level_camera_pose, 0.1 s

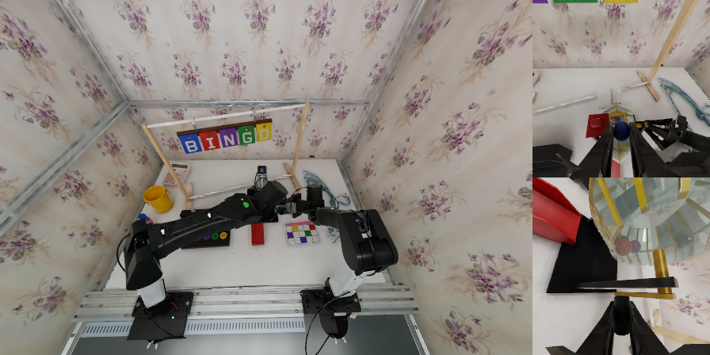R 81 710 439, -73 50 48, -6 -73 68, 18. L -9 550 409, 3 49 87, 100 -3 -2, 21. Camera 791, 1 77 64, 100 -1 0
R520678360427550548494427568018 L498638352503549587600497498021

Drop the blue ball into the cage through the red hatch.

R520678359428550547494427569013 L497641355500548588600501500016
